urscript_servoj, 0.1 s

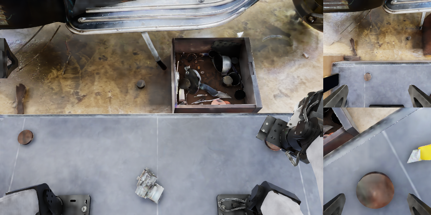R joints -25 62 30 -42 2 5, 180 -355 207, 23 -14 -96, -51 -86 0, 92. L joints 13 76 98 -85 6 12, 268 316 474, 45 0 -90, 0 -100 0, 92. Camera 8 -16 884, 37 -1 -93, 0 -100 1
servoj([-0.4439, 1.0834, 0.5198, -0.7299, 0.0371, 0.0873]) # right
rq_move(0) # right
servoj([0.2227, 1.3229, 1.7091, -1.4889, 0.1096, 0.2050]) # left
rq_move(0) # left

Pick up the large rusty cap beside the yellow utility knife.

servoj([-0.4409, 1.1163, 0.4977, -0.6795, 0.0310, 0.0688]) # right
